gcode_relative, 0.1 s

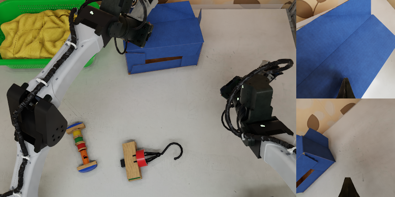R 374 -278 131, 84 -6 -54, -37 -78 -50, 0. L 516 -23 163, 40 -52 -75, -61 -77 21, 0. Camera 14 -27 834, 40 1 -92, 0 -100 -1

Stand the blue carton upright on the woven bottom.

T1 G91 G1 X-2.6 Y-1.4 Z0.6 A-0.6 B0.2 C-0.8 S0.0
T2 G91 G1 X-0.8 Y0.0 Z-0.8 A0.0 B0.2 C0.1 S0.0
